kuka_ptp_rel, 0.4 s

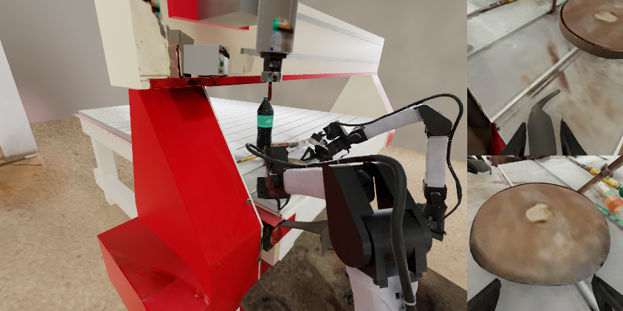R joints 10 103 70 -8 -40 -30, 445 -238 214, 47 74 -48, 85 -52 3, 90. L joints -36 112 86 -11 9 6, 438 76 217, 56 -59 -58, -72 -69 0, 33. Camera 74 638 605, 64 -68 -37, -73 -69 0

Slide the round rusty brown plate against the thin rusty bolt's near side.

R: PTP_REL {A1 2.12, A2 -0.66, A3 -1.34, A4 2.91, A5 3.21, A6 3.68}
R: GRIP(91.8)
L: GRIP(28.2)
